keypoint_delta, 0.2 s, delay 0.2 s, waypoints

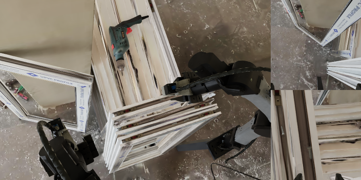R 280 707 211, -46 89 -1, -20 -10 97, 39. L -52 691 31, -22 86 45, 90 -1 44, 93. Camera 1612, 20 94 28, 98 -21 0

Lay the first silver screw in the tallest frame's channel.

R586463512464472474447466478 L500500500
